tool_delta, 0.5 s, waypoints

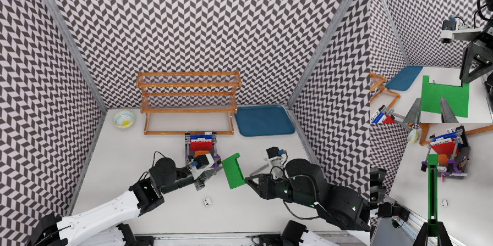R 198 610 255, -62 61 49, 77 57 28, 13. L 92 573 294, 93 4 37, 36 18 -92, 26. Camera 875, -2 77 64, 100 2 0

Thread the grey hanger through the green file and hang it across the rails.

R529561492478509503487 L468492564501476494501
